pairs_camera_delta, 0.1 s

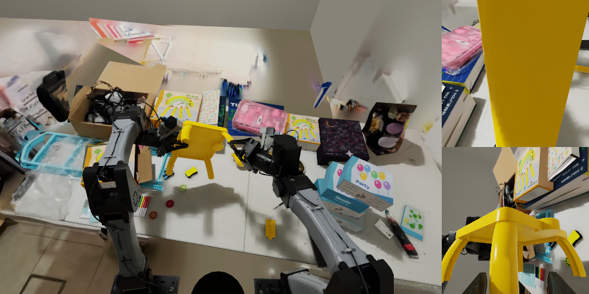R 47 4 717, -71 -36 60, 38 53 76, 55. L -129 -10 790, 90 16 40, 11 80 -59, 12. Camera 849, 3 -62 -79

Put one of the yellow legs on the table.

R: position x=-15 y=-20 z=+4 rotation rx=+1.5 ry=+0.3 rz=+1.1 grip=+1 | L: position x=+0 y=+0 z=+0 rotation rx=+0.0 ry=+0.1 rz=+0.0 grip=-12
